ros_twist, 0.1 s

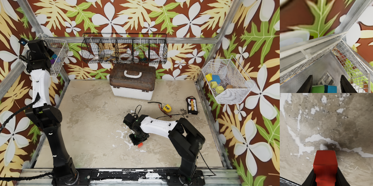R 189 -50 38, -3 7 -100, 52 -85 -8, 29. L 607 525 396, 81 52 -26, 58 -68 45, 44. Camera -108 -60 898, 62 0 -78, 0 -100 0

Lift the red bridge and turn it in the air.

right_twist: {linear: {x: 0.007, y: 0.001, z: 0.047}, angular: {x: 0.19, y: 0.05, z: -0.07}}
right_gripper: {position: 0.000}
left_twist: {linear: {x: -0.050, y: -0.019, z: 0.163}, angular: {x: 0.24, y: -0.29, z: -0.04}}
left_gripper: {position: 0.044}
